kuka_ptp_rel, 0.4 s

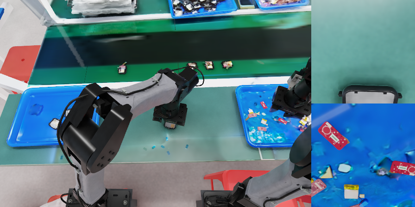R joints -31 101 74 -60 1 -5, 284 -384 81, 5 -2 -100, -43 -90 0, 42. L joints -41 113 79 -56 1 -29, 271 -15 32, -1 1 -100, -20 -98 0, 62. Camera -3 0 702, 46 5 -89, 2 -100 -5

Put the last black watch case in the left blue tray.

R: PTP_REL {A1 11.01, A2 -5.51, A3 -3.19, A4 -1.45, A5 0.53, A6 -0.08}
R: GRIP(42.4)
L: PTP_REL {A1 -0.03, A2 0.70, A3 -0.76, A4 1.45, A5 -0.01, A6 -0.02}
L: GRIP(62.3)
